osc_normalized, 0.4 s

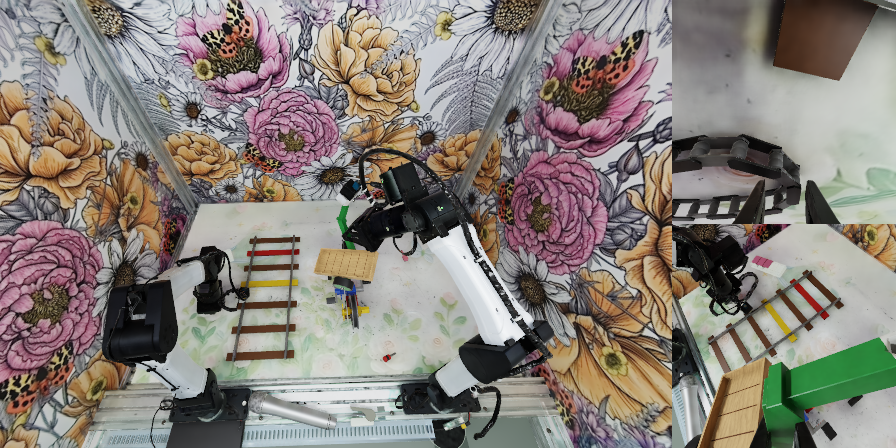R 293 -64 368, 28 68 -68, 83 -53 -19, 14. L 268 372 22, -6 25 -97, -98 -22 0, 26. Camera -98 -26 885, 63 -1 -77, -3 -100 0

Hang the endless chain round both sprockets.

[0.000, 0.000, 0.000, 0.000, 0.000, 0.000, 1.00, -0.003, 0.000, -0.003, -0.003, 0.001, -0.016, 0.60]
